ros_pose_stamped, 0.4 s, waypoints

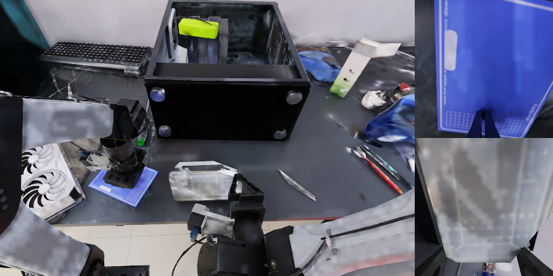R 170 -69 85, 97 7 -24, 24 0 97, 79. L 236 194 16, 1 6 -100, 97 -24 0, 6. Camera -67 10 564, 63 -3 -77, -3 -100 1
right_pose: {position: {x: 0.1699, y: -0.0695, z: 0.0853}, orientation: {x: 0.542, y: 0.570, z: 0.456, w: 0.417}}
right_gripper: {position: 0.0793}
left_pose: {position: {x: 0.2361, y: 0.1936, z: 0.0158}, orientation: {x: -0.786, y: -0.617, z: -0.023, w: 0.019}}
left_gripper: {position: 0.0057}

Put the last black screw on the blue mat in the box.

right_pose: {position: {x: 0.1699, y: -0.0695, z: 0.0853}, orientation: {x: 0.540, y: 0.575, z: 0.451, w: 0.418}}
right_gripper: {position: 0.0699}
left_pose: {position: {x: 0.2409, y: 0.1905, z: 0.0312}, orientation: {x: -0.791, y: -0.612, z: -0.017, w: 0.025}}
left_gripper: {position: 0.0000}
